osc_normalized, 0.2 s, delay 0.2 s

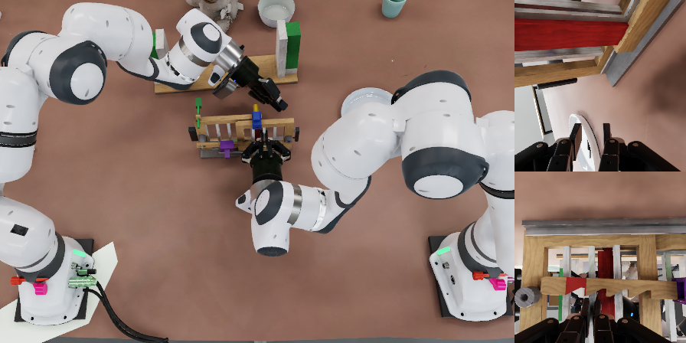R 321 -14 100, 97 4 -25, -4 100 0, 7. L 429 -61 74, -48 -72 -50, 36 36 -86, 27. Camera -298 -1 1232, 41 1 -91, -1 -100 -1

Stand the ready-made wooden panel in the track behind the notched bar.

[0.000, 0.000, 0.000, 0.000, 0.000, 0.000, 0.95, 0.000, 0.000, 0.000, 0.000, 0.000, 0.000, 0.37]
